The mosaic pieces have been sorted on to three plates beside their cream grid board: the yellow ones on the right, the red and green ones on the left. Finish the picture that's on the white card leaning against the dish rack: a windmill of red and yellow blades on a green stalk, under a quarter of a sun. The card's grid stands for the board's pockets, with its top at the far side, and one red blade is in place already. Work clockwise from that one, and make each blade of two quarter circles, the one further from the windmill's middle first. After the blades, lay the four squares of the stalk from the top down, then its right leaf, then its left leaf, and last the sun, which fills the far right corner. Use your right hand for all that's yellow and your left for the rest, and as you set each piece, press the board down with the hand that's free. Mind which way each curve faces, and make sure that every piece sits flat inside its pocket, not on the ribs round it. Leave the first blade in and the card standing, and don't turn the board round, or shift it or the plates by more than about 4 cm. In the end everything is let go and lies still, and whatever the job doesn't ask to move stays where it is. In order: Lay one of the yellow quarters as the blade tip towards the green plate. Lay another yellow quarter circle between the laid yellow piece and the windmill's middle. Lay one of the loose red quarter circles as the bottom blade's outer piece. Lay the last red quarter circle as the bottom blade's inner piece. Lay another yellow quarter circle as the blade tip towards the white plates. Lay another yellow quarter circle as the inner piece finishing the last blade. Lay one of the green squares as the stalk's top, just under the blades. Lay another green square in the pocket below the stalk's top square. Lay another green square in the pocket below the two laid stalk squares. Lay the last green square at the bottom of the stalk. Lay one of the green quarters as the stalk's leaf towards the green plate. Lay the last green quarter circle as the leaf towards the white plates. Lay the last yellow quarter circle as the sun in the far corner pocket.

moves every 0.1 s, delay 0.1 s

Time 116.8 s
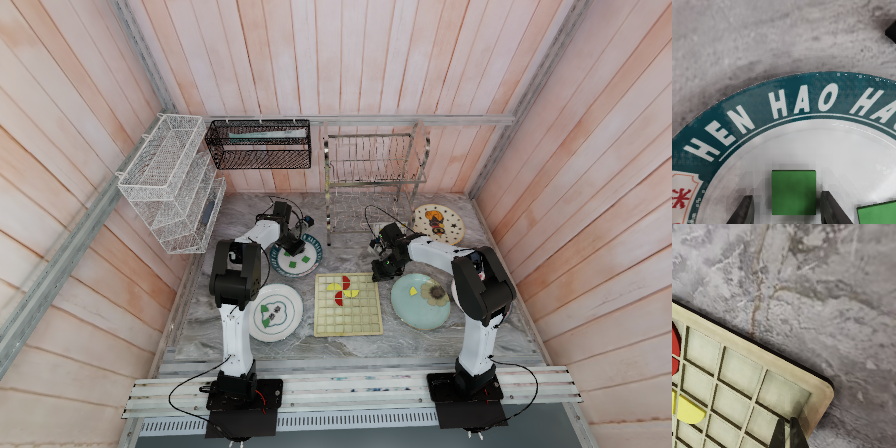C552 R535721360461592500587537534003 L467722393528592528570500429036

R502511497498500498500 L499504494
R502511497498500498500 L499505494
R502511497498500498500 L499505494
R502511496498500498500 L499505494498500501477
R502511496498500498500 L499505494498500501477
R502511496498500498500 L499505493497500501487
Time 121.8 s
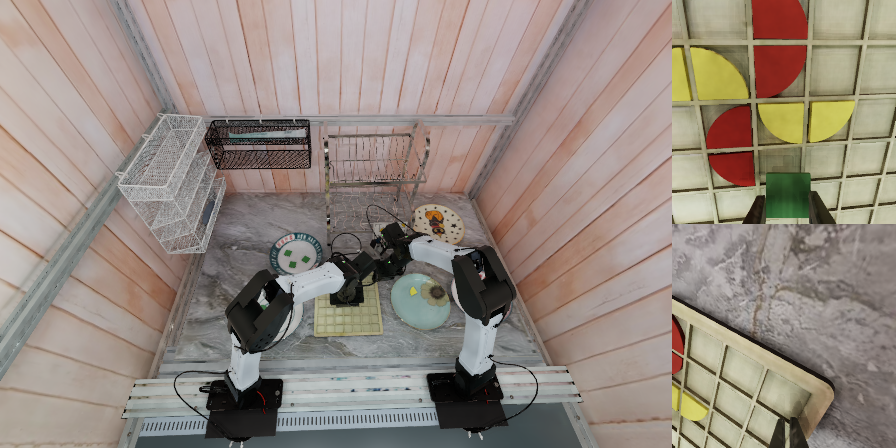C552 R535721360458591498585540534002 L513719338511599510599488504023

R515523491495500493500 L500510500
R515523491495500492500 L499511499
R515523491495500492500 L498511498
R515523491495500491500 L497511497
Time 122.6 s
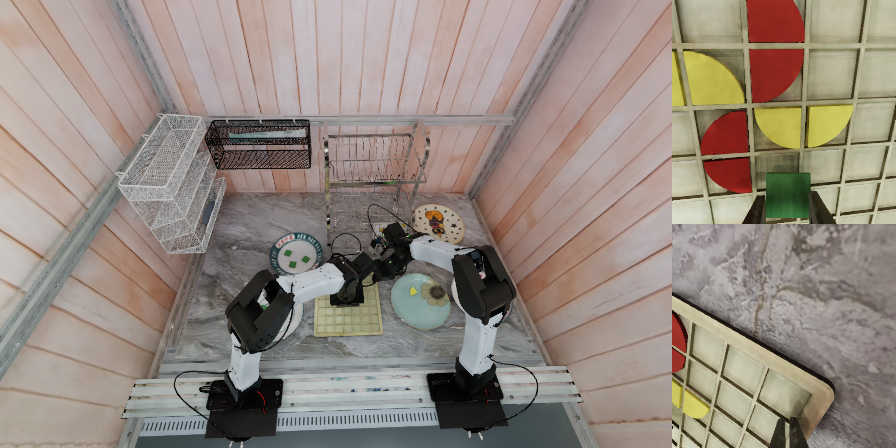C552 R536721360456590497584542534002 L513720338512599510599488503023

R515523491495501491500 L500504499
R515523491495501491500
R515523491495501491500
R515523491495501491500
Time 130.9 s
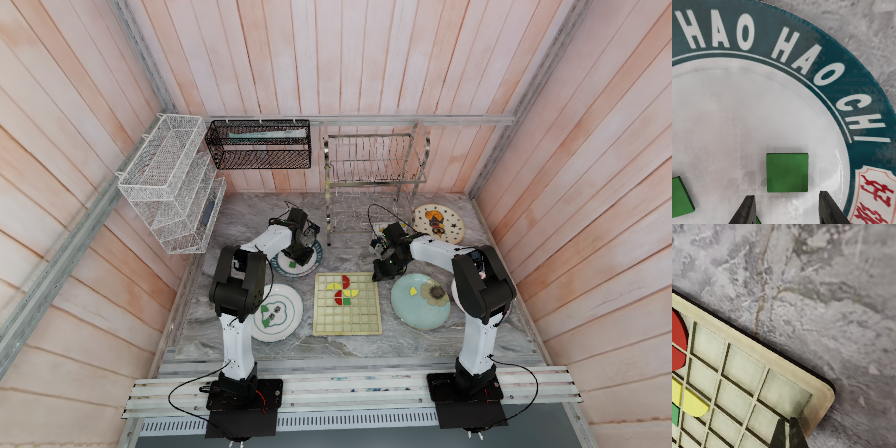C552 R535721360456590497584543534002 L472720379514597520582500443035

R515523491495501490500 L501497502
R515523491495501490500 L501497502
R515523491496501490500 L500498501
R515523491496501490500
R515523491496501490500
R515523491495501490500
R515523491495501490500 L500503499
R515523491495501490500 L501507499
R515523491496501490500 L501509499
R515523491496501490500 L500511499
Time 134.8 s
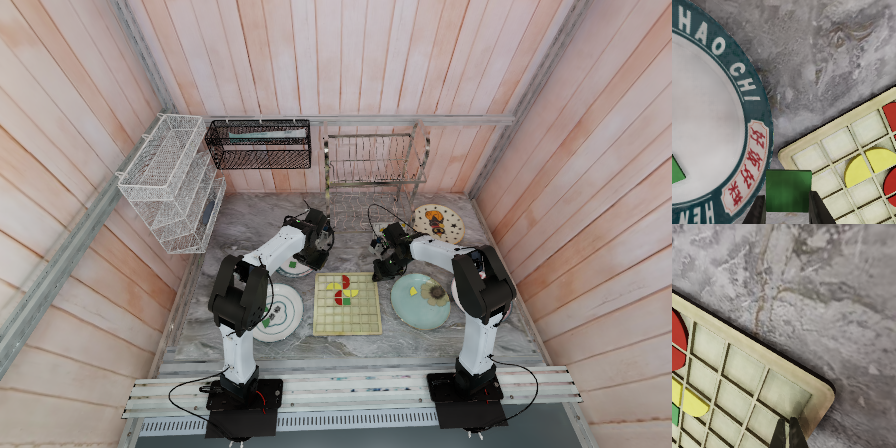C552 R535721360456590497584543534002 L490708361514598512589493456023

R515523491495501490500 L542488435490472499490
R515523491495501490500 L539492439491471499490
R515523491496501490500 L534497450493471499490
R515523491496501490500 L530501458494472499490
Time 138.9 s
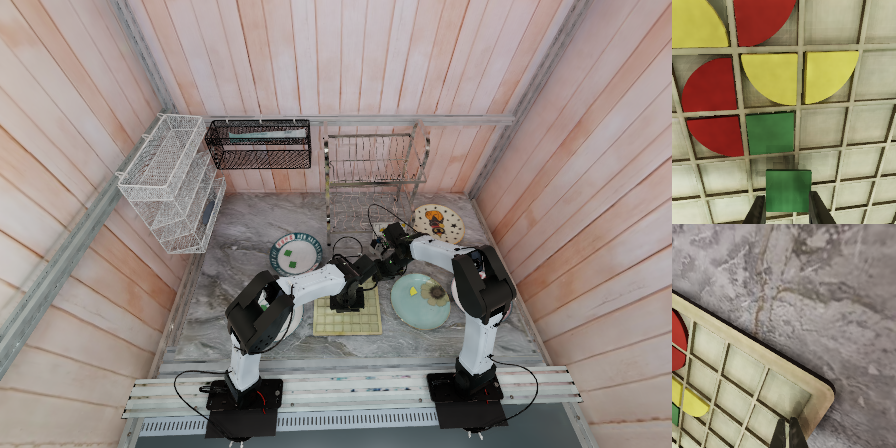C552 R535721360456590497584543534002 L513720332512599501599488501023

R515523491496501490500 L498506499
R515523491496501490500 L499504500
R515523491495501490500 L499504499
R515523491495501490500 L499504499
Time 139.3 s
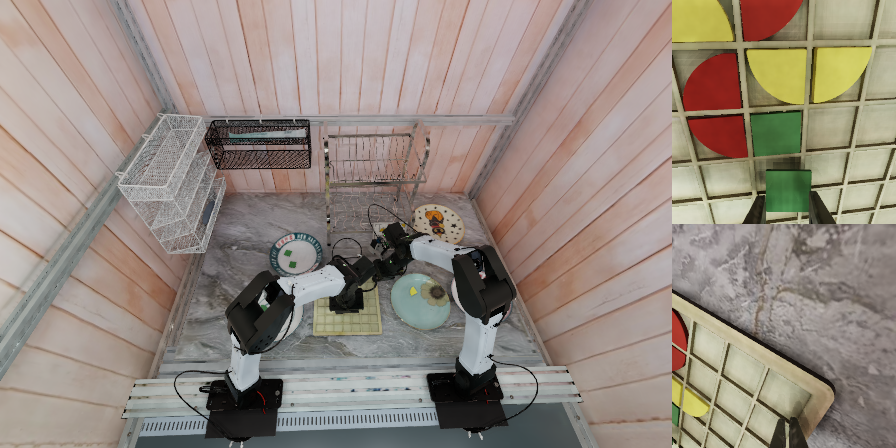C552 R535721360456590497584543534002 L513720332512599501599488501023

R515523491495501490500 L499504499
R515523491496501490500 L499503499
R515523491496501490500 L499503499
R515523491496501490500
R515523491495501490500
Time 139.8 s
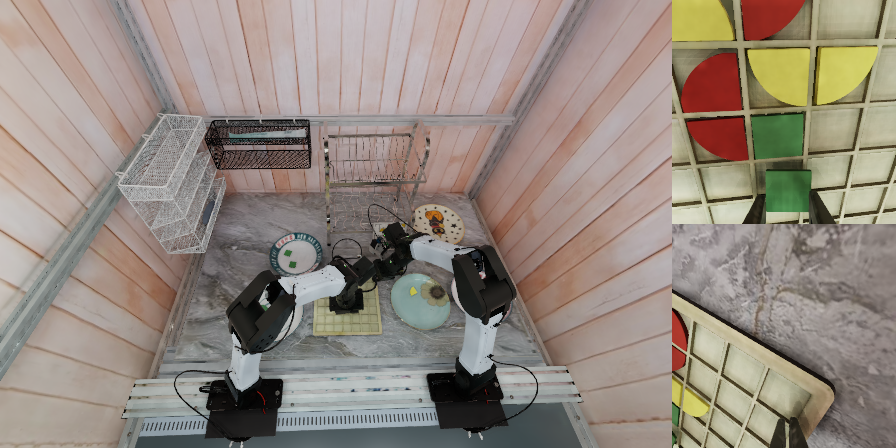C552 R535721360456590497584543534002 L513721331511599500599489501023

R515523491495501490500
R515523491496501490500
R515523491496501490500 L498500502
R515523491495501490500 L496500504
R515523491495501490500 L494500505
R515523491495501490500 L493500507
R515523491496501490500 L494500507
R515523491496501490500 L497499505
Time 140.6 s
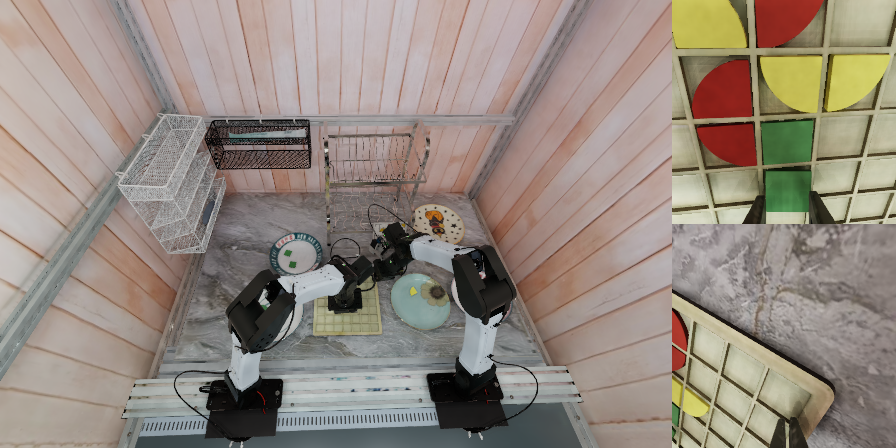C552 R535721360456590497584543534002 L511721332512599500599488503023

R515523491496501490500 L498499503
R515523491495501490500 L498499503
R515523491495501490500 L498499503
R515523491496501490500 L498499503
R515523491496501490500 L498499503
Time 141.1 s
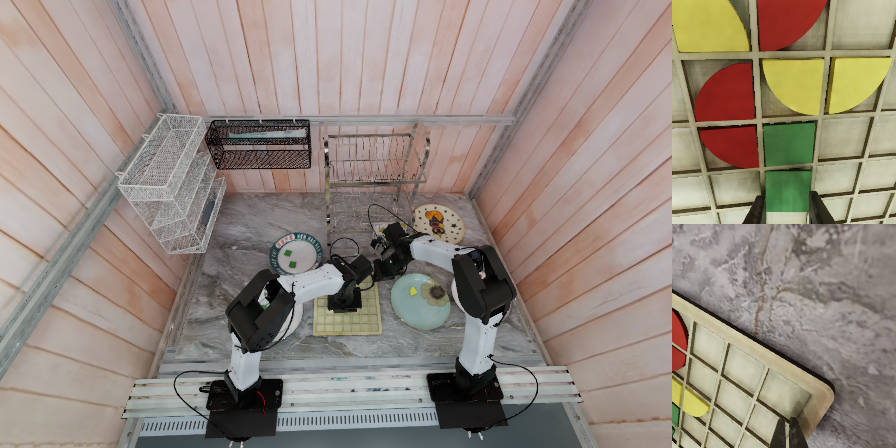C552 R535721360455590497584543534002 L511721332512599499599488502023

R515523491496501490500 L499499502
R515523491496501490500 L499499502
R515523491495501490500 L499499502
R515523491495501490500 L499499502
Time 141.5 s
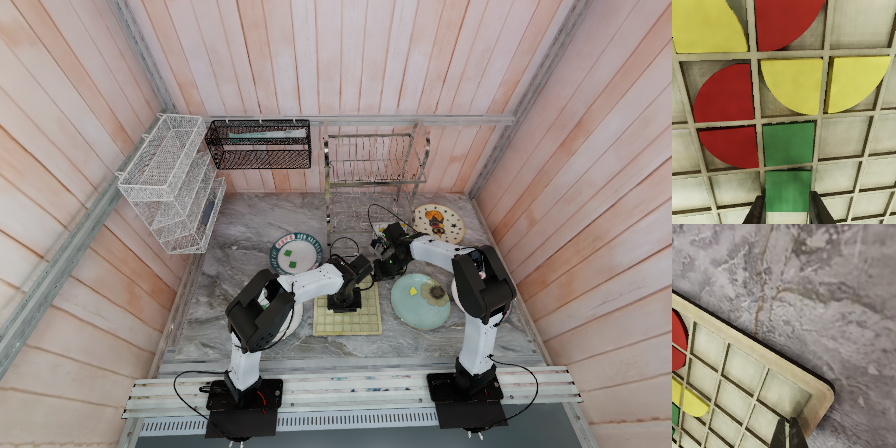C552 R535721360455589497584543534002 L511721332512599499599488501023

R515523491495501490500 L499499502
R515523491496501490500 L499499502
R515523491496501490500 L499499502
R515523491496501490500 L499499502
R515523491496501490500 L499499502
R515523491496501490500 L499499502
R515523491496501490500 L499499502
R515523491495501490500 L499499502
R515523491496501490500 L499499502
R515523491496501490500 L499500502
R515523491496501490500 L499500502
R515523491495501490500 L499499502
R515523491495501490500
R515523491496501490500
R515523491496501490500
R515523491496501490500
R515523491495501490500 L499498501
R515523491495501490500 L500497501
R515523491496501490500 L501497499
R515523491496500490500 L503497497500499501490
R515523491496500490500 L504497495
R515523491496501490500 L506497494
R515523491496501490500 L506497494
R515523491495501490500 L505497494
R515523491495501490500 L505499494
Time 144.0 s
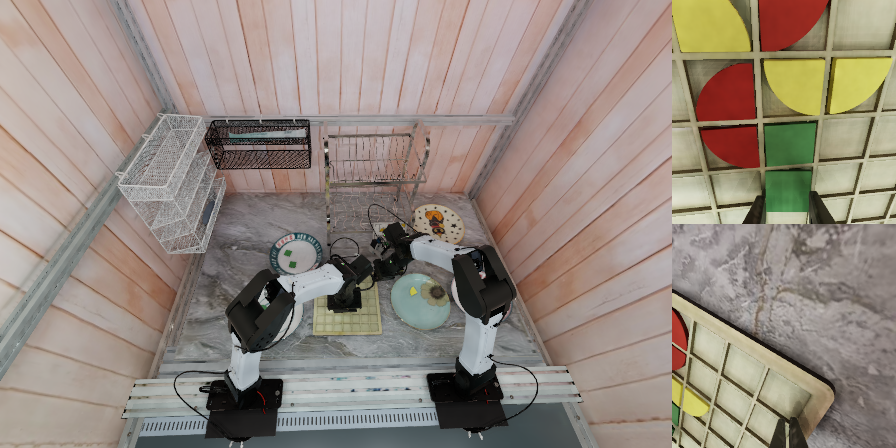C552 R535721360455589497584543534002 L511721333511599500599489502023

R515523491496501490500 L505501494
R515523491496501490500 L505502494
R515523491496501490500 L506503494
R515523491495501490500 L505503494
R515523491495501490500 L505503494
R515523491496501490500 L505503494
R515523491496501490500 L505503493
R515523491496501490500 L505503493
R515523491496501490500 L504503494
R515523491495501490500 L504503494
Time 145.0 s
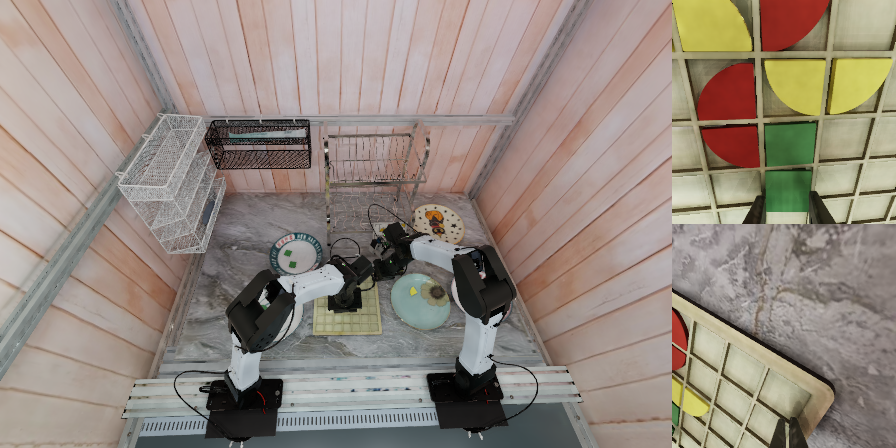C552 R535721360455589497584543534002 L511721333510599501599490503023

R515523490495501490500 L504502494
R515523491496501490500 L503502495
R515523491496501490500 L503502495
R515523490495501490500 L503502496
R515523490495500490500 L503502496
R515523491496501490500 L503502496
R515523491496501490500 L502502497
R515523491496501490500 L502502497
R515523491495501490500 L502498497
R515523490495501490500 L502494497
R515523490496501490500 L503494496
R515523491496501490500 L504494496
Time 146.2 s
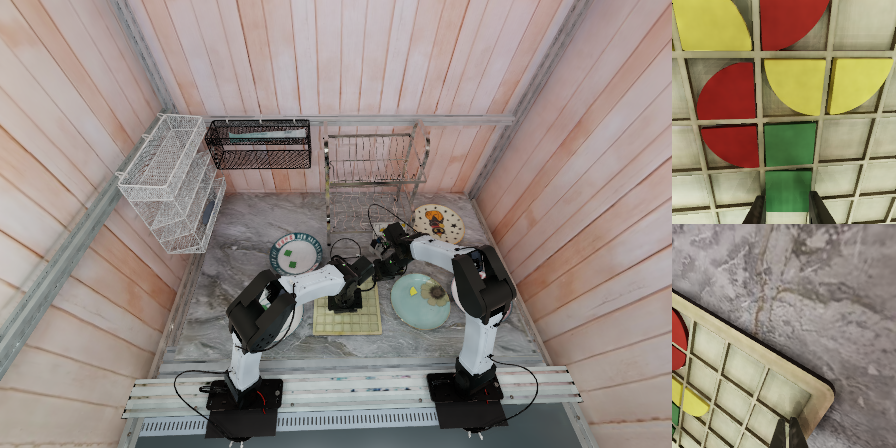C552 R535721360455589497584543534002 L512721332510599501599490502023

R515523491495501490500 L504495496
R515523490495501490500 L503495497
R515523491496501490500 L502495498
R515523491496501490500 L501495499
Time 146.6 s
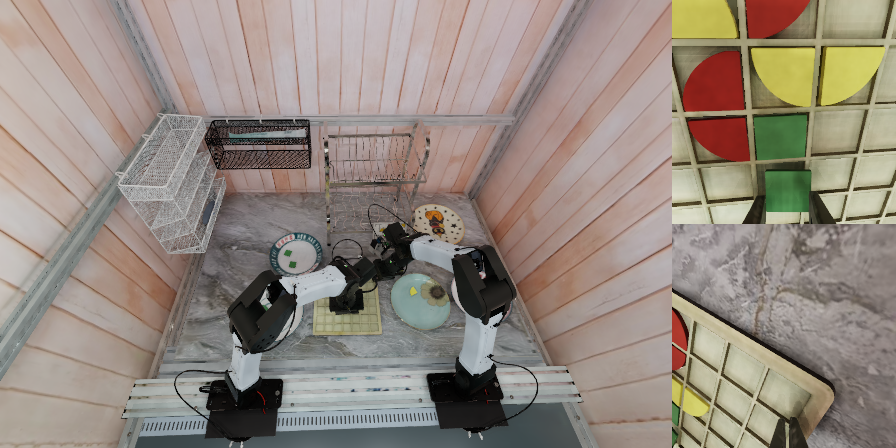C552 R535721360455589497584543534002 L513721331510599500599490502023

R515523490495501490500 L501498499
R515523491495501490500 L500500500
R515523491496501490500 L500502501
R515523491496501490500 L500503501
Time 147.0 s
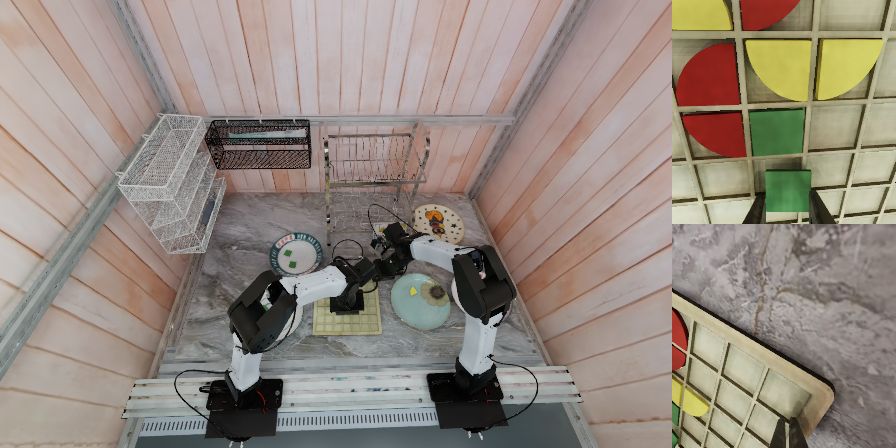C552 R535721360455589497584543534002 L513721331511599499599489502023

R515523490495501490500 L500503501
R515523490495501490500 L500503501
R515523491496500490500 L500503501
R515523491496501490500 L500503501
R515523491495501490500 L499503501
R515523490495501490500 L499503500
R515523491496500490500 L499503500
R515523491496500490500 L499503500
R515523491496501490500 L499503500
R515523490496501490500 L499503500
R515523490495501490500 L499504500
R515523491495501490500 L499503500
R515523491496501490500 L499503500
R515523491496501490500 L496503504
R515523490495500490500 L493503507
R515523490495501490500 L491503509
R515523491496501490500 L489503511
R515523491496501490500 L490504510
R515523490496501490500 L490504509
R515523490496500490500 L490504509502500503490
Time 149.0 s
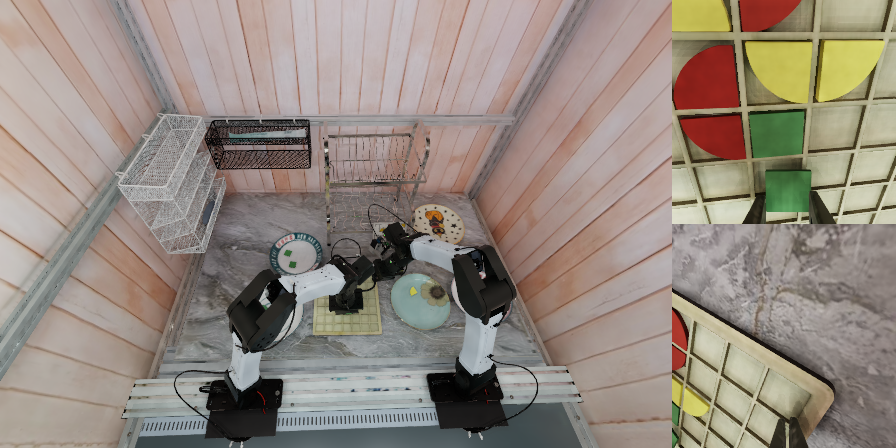C552 R535721360455589497584543534002 L513721331513599497599487502023

R515523490495500490500 L490505509503500503490
R515523491495501490500 L490505509503500503490
R515523491496501490500 L490504509503500503490
R515523491496501490500 L490504509503500503490
R515523491496501490500 L490505509502500503490
R515523490496501490500 L490504509502500503490
R515523490495501490500 L490504509503500503490
R515523490495501490500 L490505509503500503490
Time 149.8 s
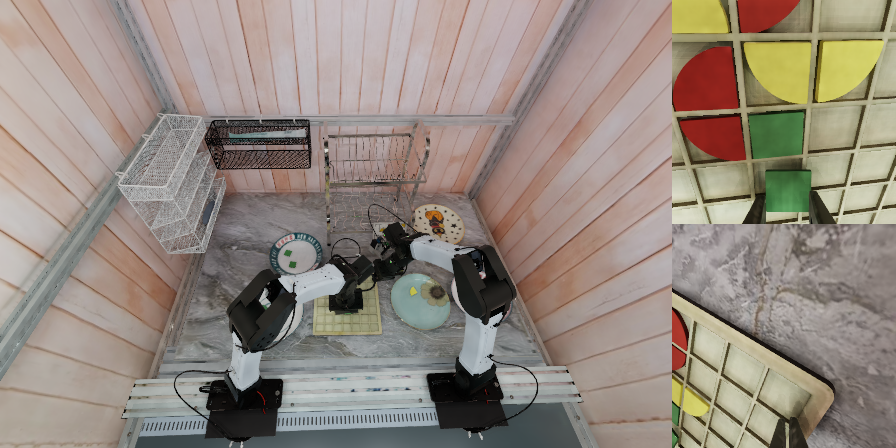C552 R535721360455589497584543534002 L513721331513599497599487502023

R515523491496501490500 L490505509503499503490
R515523490496501490500 L490505509503499503490
R515523491496501490500 L490505509503499503490
R515523490495501490500 L490505509503499503490
R515523490495501490500 L490505509503499503490
R515523491496501490500 L489505510502499503490
R515523491496500490500 L488505511502499503490
R515523490495501490500 L488505511503499503490
R515523490496501490500 L488505511503500503490
R515523491496501490500 L488505511503500504490
R515523490495501490500 L488505511503499504490
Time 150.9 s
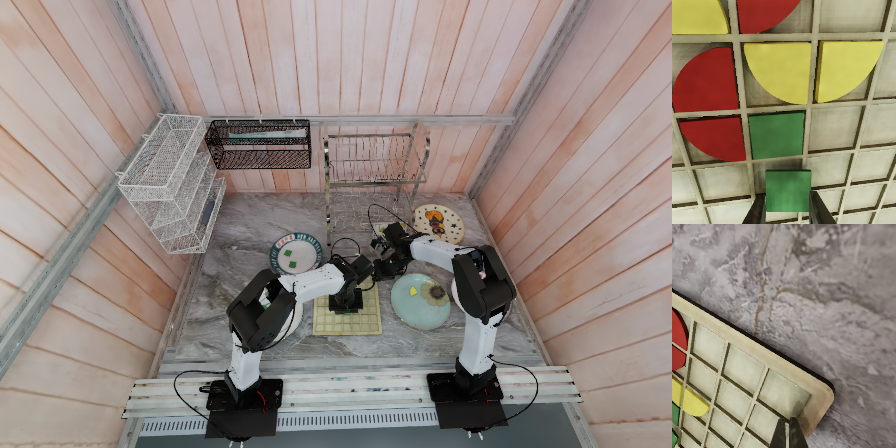C552 R535721360455589497584543534002 L513721331514599496599486501023

R515523491496501490500 L488505511503499504490
R515523490496501490500 L488505511503499504490
R515523490496501490500 L489505511503499504490
R515523491495501490500 L488505510503499504490
R515523491496501490500 L488505511503499504490
R515523491496501490500 L488505511503499504490
R515523490495501490500 L495500505503499503490
R515523490495501490500 L501496500503499503490
R515523491496501490500 L500496500504499503490
R515523490496500490500 L499496502504499503490
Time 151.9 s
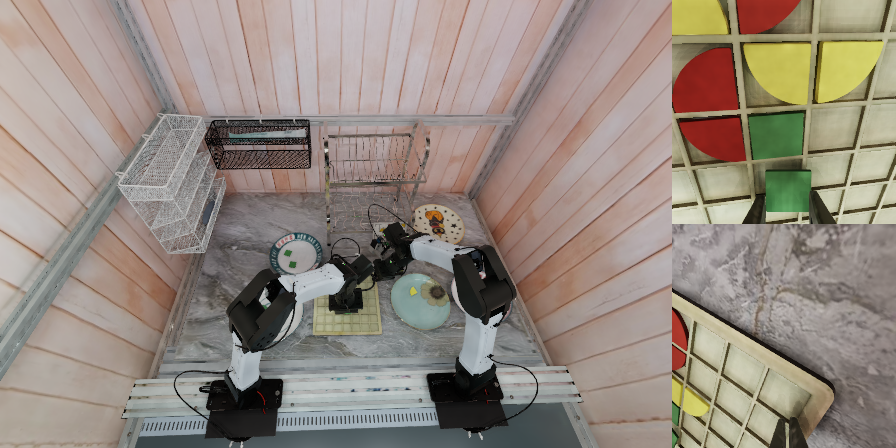C552 R535721360455589497584543534002 L513721331513599497599487502023

R515523490495501490500 L499496502502499502490
R515523490495501490500 L499496502
R515523491496501490500 L499498502
R515523491496500490500 L499499502
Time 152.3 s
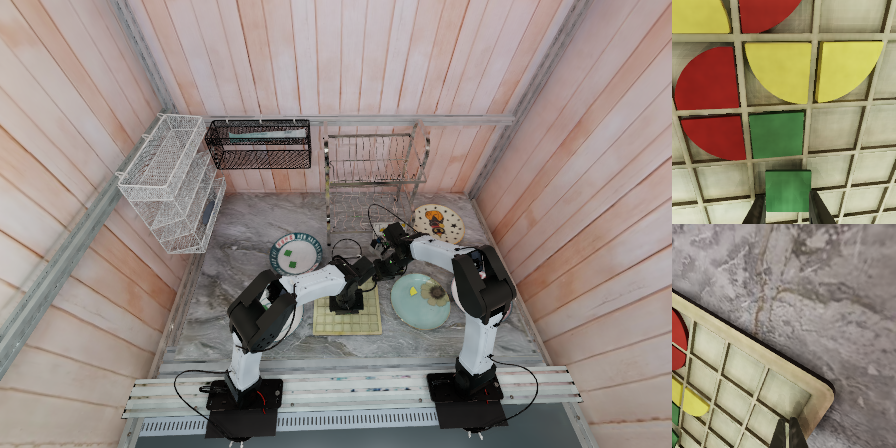C552 R535721360455589497584543534002 L513721331512599498599488502023

R515523490495501490500 L499500503
R515523490495501490500 L499501502
R515523490495501490500 L499501502
R515523491496501490500 L499501502
R515523491496501490500 L499501502
R515523491496501490500 L498501502
R515523491496501490500 L499501502
R515523490495501490500 L499501502
R515523490495501490500 L499501502
R515523491496501490500 L499501502
R515523491496501490500 L499502502
R515523490495501490500 L499502502
R515523490495501490500 L499502502
R515523490495501490500 L499502502
R515523491496501490500 L496502504
R515523491496501490500 L493502507
R515523491496501490500 L490503509
R515523491495501490500 L489503511
R515523490495500490500 L489503511
R515523490496501490500 L489503510
R515523491496501490500 L489503510502500503490
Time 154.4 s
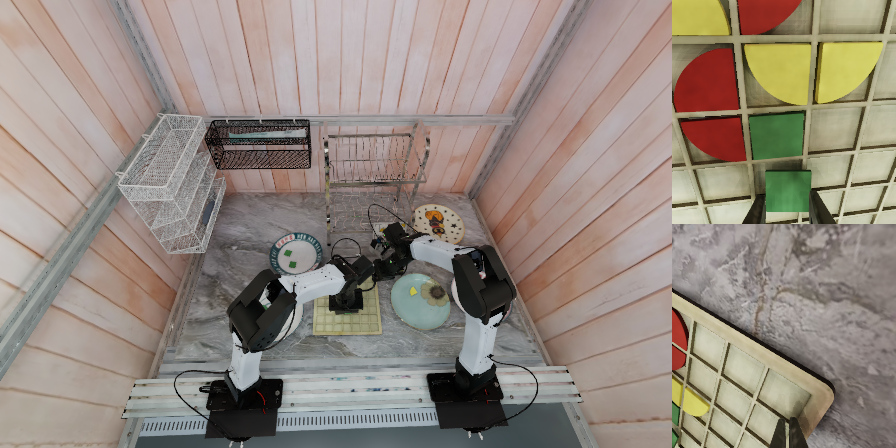C552 R535721360455589497584543534002 L513721331513599497599487501023

R515523491496501490500 L489503509502499503490
R515523490495501490500 L490503509502499503490
R515523490495501490500 L489503509502499503490
R515523490496501490500 L490503509502499503490
R515523491496501490500 L490503509502499503490
R515523490495501490500 L489503510502499503490
R515523490495501490500 L489503510502499503490
R515523491496501490500 L490503509502499503490
R515523491496501490500 L490504509502499503490
R515523491496501490500 L490504509502499503490
R515523490495501490500 L490504509502499503490
R515523490495501490500 L489504510502499503490
R515523491496501490500 L488504511502499503490
R515523490496501490500 L488504511502499503490
R515523490495501490500 L488504511502499503490
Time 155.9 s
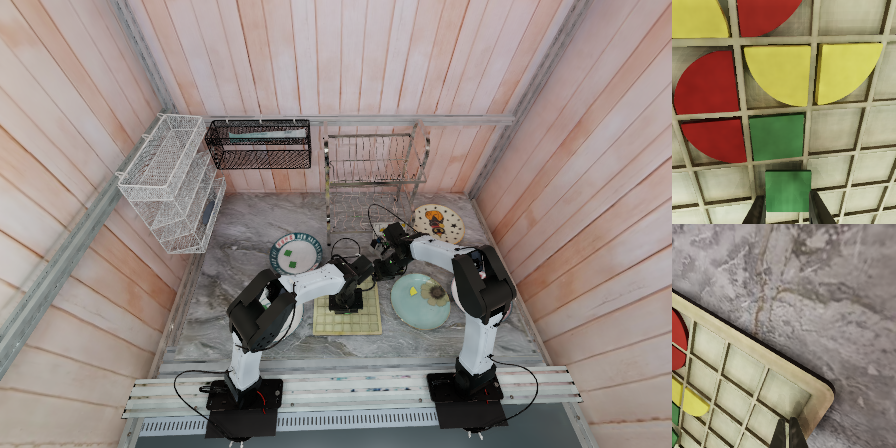C552 R535721360455589497584543534002 L513721331513599497599487501023

R515523491495501490500 L488504511502499503490
R515523490496501490500 L488504511502499503490
R515523491496501490500 L488504511502499503490
R515523490495501490500 L488504511502499503490
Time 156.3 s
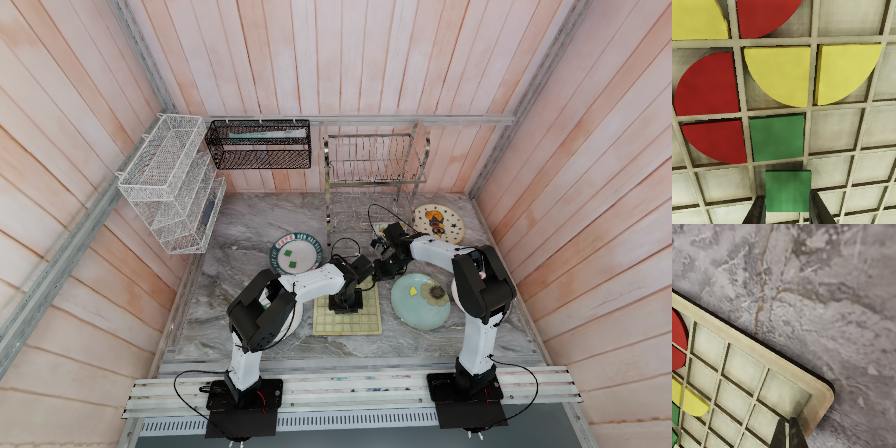C552 R535721360455589497584543534002 L512721332514599497599486501023

R515523490495501490500 L488504511502498503490
R515523491496501490500 L488504510502498503490
R515523491496501490500 L488504510502498503490
R515523490495501490500 L488504510502498503490
R515523490495501490500 L494501506502498503490
R515523491496501490500 L499499501502499503490
R515523491496501490500 L497499503502499503490
R515523491496501490500 L495499505502499503490
R515523490495501490500 L493499507502499502490
R515523490495501490500 L493499507
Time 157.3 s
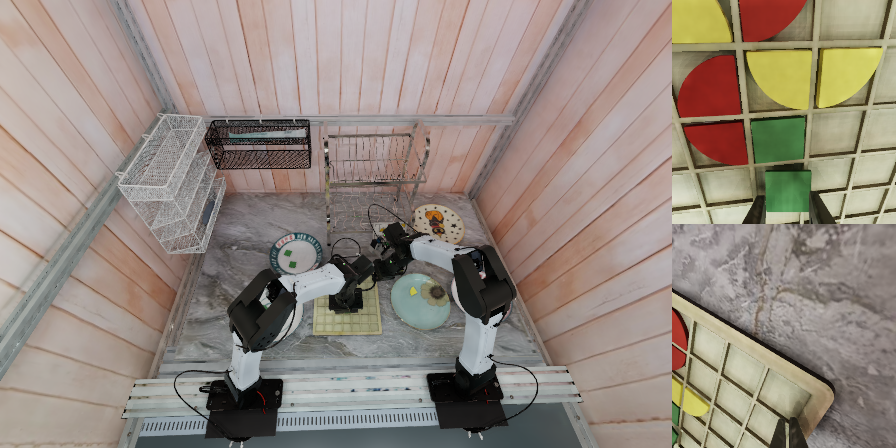C552 R535721360455589497584543534002 L512721332513599498599487501023

R515523490495501490500 L493499507
R515523491496501490500 L493499507
R515523491496501490500 L493499507
R515523490495501490500 L493499507
R515523490495501490500 L493499507
R515523491496501490500 L494499507
R515523490496501490500 L494499506
R515523490495501490500 L495499504
R515523490495501490500 L496499504
R515523490496501490500 L496499503
R515523491496501490500 L496499503
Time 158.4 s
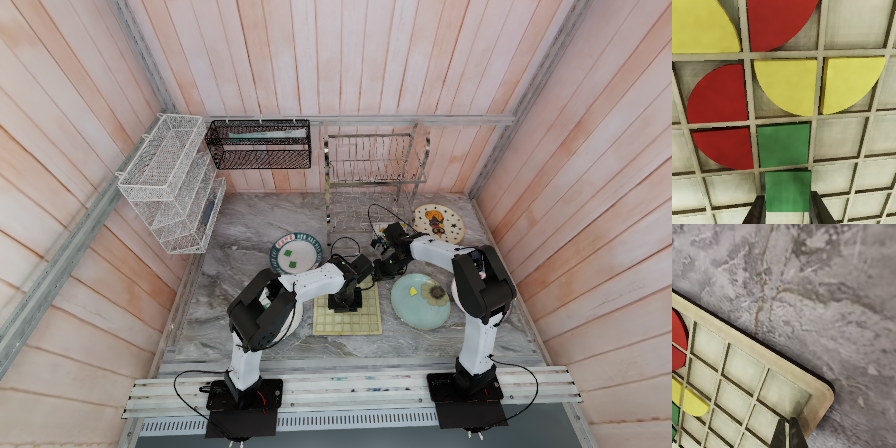C552 R535721360455589497584543534002 L512721333512599498599488501023

R515523491495501490500 L496499503
R515523490495501490500 L497499503
R515523490496501490500 L497498503
R515523491496501490500 L497497503
R515523490495501490500 L495497502
R515523490495501490500 L493497502500499502490
R515523490496500490500 L493498501
R515523490496501490500 L494498501
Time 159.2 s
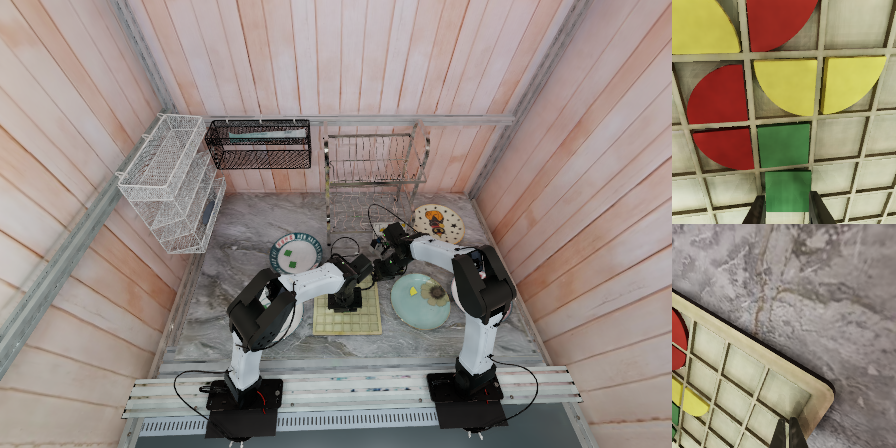C552 R535721360455589497584543534002 L512721333512599498599488500023

R515523490495501490500 L494498501
R515523490495501490500 L494498502
R515523490496501490500 L494498502
R515523491496501490500 L494498501
R515523491495501490500 L494498501
R515523490495501490500 L494498501
R515523490496501490500 L494498502
R515523491496501490500 L494498501
R515523490495501490500 L497496501
R515523490495501490500 L501494500501498501490
R515523490496501490500 L501494498
R515523491496501490500 L504494497
R515523490495501490500 L504494497
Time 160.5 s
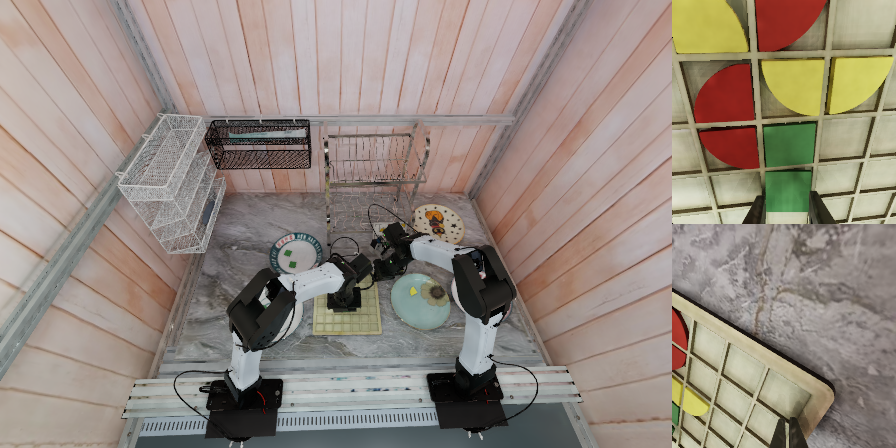C552 R535721360455589497584543534002 L511721333511599498599489501023

R515523490495501490500 L503494497
R515523490496501490500 L503496497
R515523490496501490500 L503497497
R515523491495501490500 L503498497
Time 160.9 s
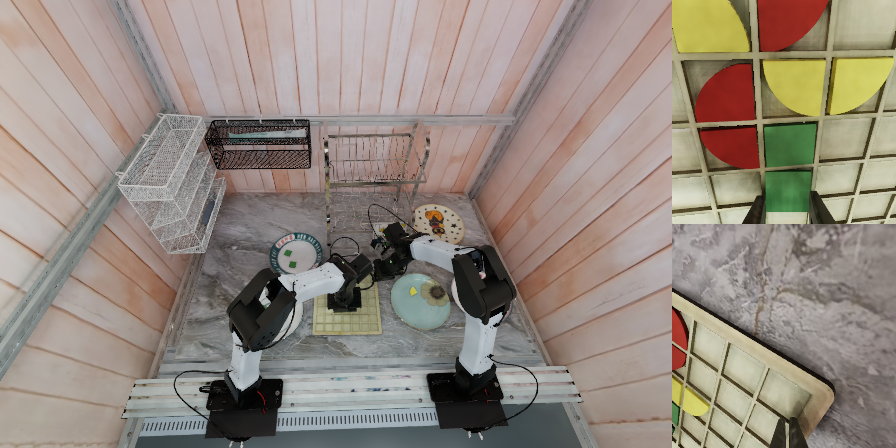C552 R535721360455589497584543534002 L511721333511599499599489502023

R515523490495501490500 L503499497
R515523490496501490500 L503499497
R515523491496501490500 L503499497
R515523490495501490500 L503499497
R515523490495501490500 L503499497
R515523490495501490500 L503499497
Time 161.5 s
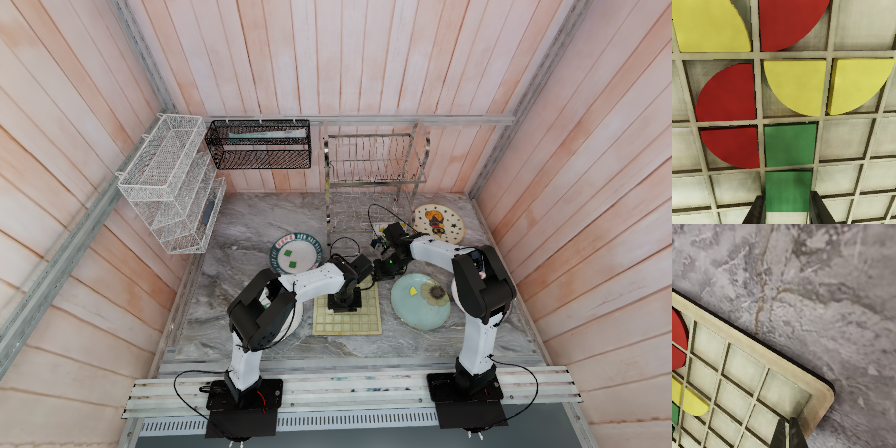C552 R535721360455589497584543534002 L511721333510599499599490502023

R515523490496501490500 L503499497
R515523490496501490500 L503499497
R515523490495501490500 L503499497
R515523490495501490500 L502499498
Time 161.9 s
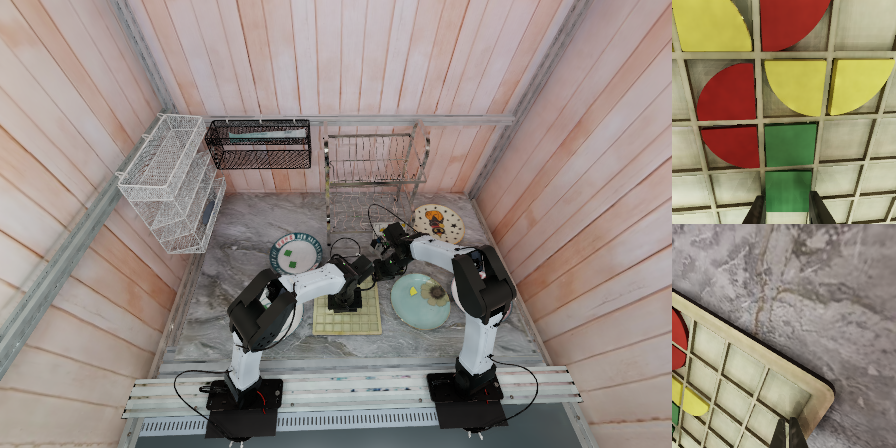C552 R535721360455589497584543534002 L511721333510600500599490502023

R515523490495501490500 L502499498
R515523490496501490500 L502499498
R515523490496501490500 L502499498
R515523490495501490500 L501499499
R515523490495501490500 L501499498
R515523490495501490500 L501499498
R515523490496501490500 L501499498
R515523490496501490500
R515523490495501490500
R515523490495501489500
R515523490495501490500
R515523491496501490500
R515523491496501490500
R515523491496501490500
R515523490495501490500
R515523490495501490500
R515523490495501490500
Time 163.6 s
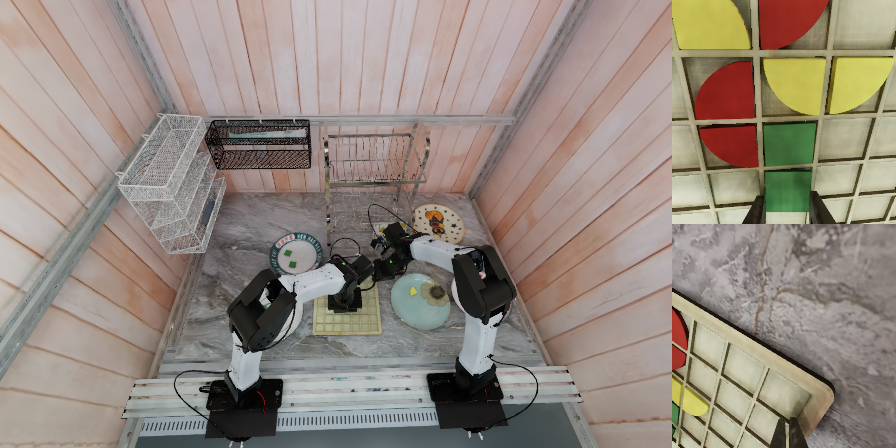C552 R535721360455589497584543534002 L511722332510599500599490502023

R515523490496501490500 L500498500
R515523491496501490500 L500498500
R515523490495501490500 L497498504
R515523490495501489500 L494498507
R515523490495501490500 L495498506
